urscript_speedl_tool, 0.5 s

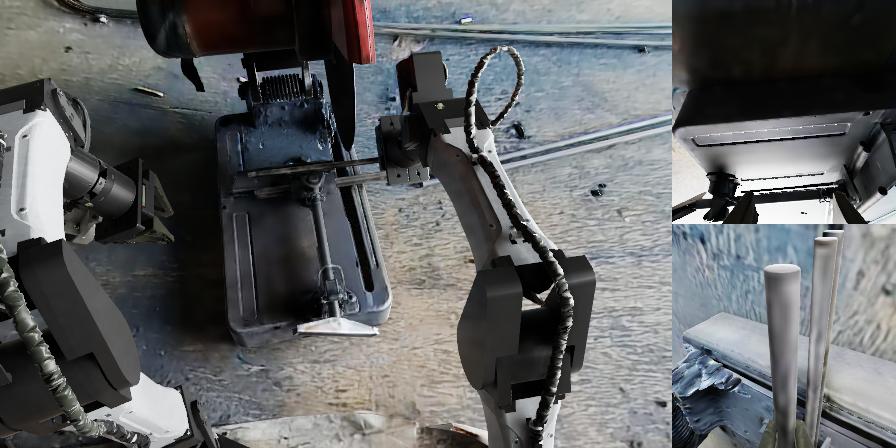R 81 609 503, -23 84 49, 13 52 -84, 10. L -236 562 348, 36 92 14, -16 -8 98, 40. Camera 742, 0 85 53, 100 0 0

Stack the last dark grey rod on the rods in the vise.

speedl(in_tool([0.003, 0.011, 0.025, -0.05, 0.00, 0.01]), a=5) # right
rq_move(255) # right
speedl(in_tool([0.000, 0.000, 0.000, 0.00, 0.00, 0.00]), a=5) # left
rq_move(146) # left
